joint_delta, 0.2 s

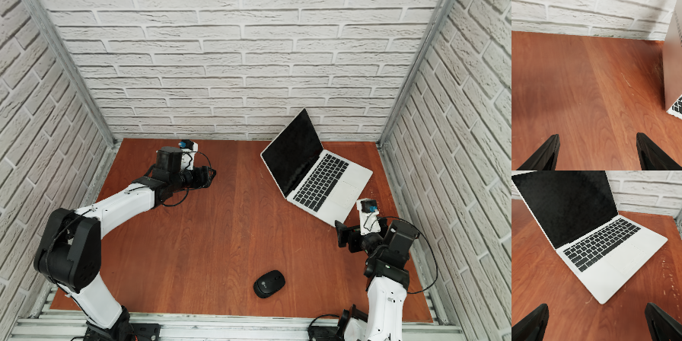R joints -27 49 22 -6 -37 -20, 284 -339 146, 87 22 -44, 24 -97 -1, 88. L joints -19 100 67 -4 9 -15, 460 118 149, 69 -41 -59, -28 -91 31, 71. Camera -133 -76 900, 63 2 -78, 2 -100 -2

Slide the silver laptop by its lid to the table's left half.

R501501509496491495500 L481540576447551484499
